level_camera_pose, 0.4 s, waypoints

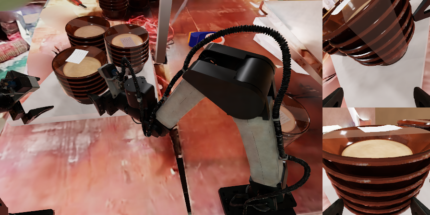R -164 445 426, -79 13 60, 61 0 80, 87. L -334 444 390, 60 40 69, 48 51 -71, 93. Camera 554, 5 78 62, 100 -7 0
R459611357421513560561500580087 L416611348560540569548551429093

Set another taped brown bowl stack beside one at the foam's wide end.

R446615369425511565565500576087 L416612347559542569548550428092
